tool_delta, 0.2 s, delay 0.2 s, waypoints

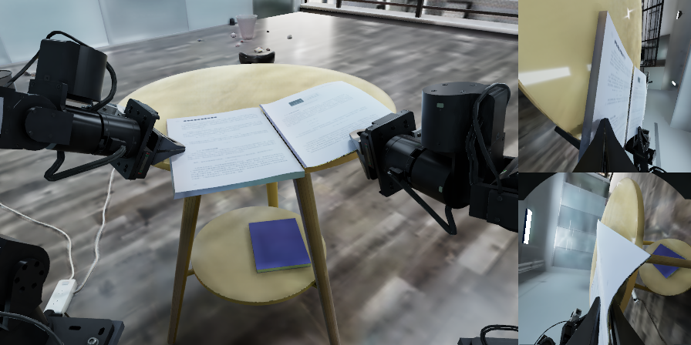R 145 252 496, -33 18 93, 31 95 -7, 15. L -141 268 521, 58 50 64, 45 -86 26, 0. Camera 290, -2 52 85, 100 3 0

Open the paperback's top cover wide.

R499468498497499461499 L496494500503499499500
